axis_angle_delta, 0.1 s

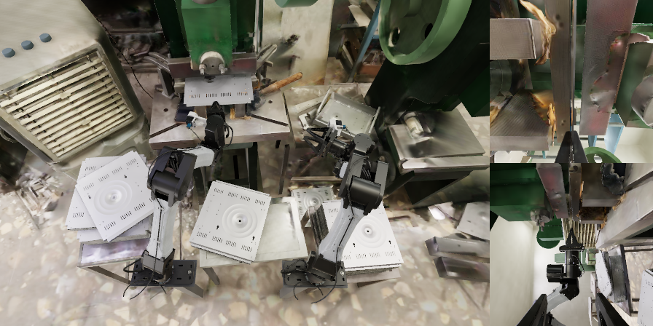R 455 -248 165, 50 87 2, -3 3 -100, 48. L 598 100 168, 100 8 -2, 2 1 100, 2. Camera -136 -17 966, 51 0 -86, 1 -100 0

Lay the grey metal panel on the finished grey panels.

right position: -0.9 0.0 1.0; rotation: -0.20 -0.41 0.89 2.2; gripper: 4.7
left position: -1.0 -0.1 2.8; rotation: -0.28 -0.96 0.07 4.7; gripper: 0.0
